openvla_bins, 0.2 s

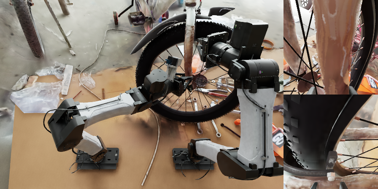R 206 -178 576, -27 -52 81, 13 82 56, 26. L 187 -71 685, 84 -38 39, 54 42 -73, 39. Camera 843, 2 -54 -84

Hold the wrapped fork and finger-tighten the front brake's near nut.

128 128 128 128 128 128 66 128 129 127 127 129 128 70
